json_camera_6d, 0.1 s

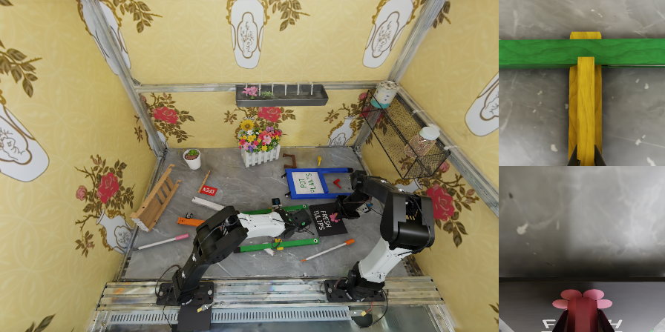R 388 220 918, -25 64 73, 11 77 -63, 22. L 116 260 905, -4 19 98, 99 -10 6, 10. Camera 889, -1 -65 -76
{"right": {"position": [0.388, 0.220, 0.918], "rotation": [0.962, 0.076, 0.260, 0.109, 0.769, -0.630], "gripper": 0.022}, "left": {"position": [0.116, 0.260, 0.905], "rotation": [-0.109, -0.978, 0.180, 0.993, -0.099, 0.064], "gripper": 0.010}}

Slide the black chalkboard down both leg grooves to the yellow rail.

{"right": {"position": [0.387, 0.231, 0.923], "rotation": [0.960, 0.092, 0.264, 0.107, 0.751, -0.652], "gripper": 0.000}, "left": {"position": [0.116, 0.260, 0.905], "rotation": [-0.108, -0.978, 0.181, 0.993, -0.097, 0.065], "gripper": 0.000}}
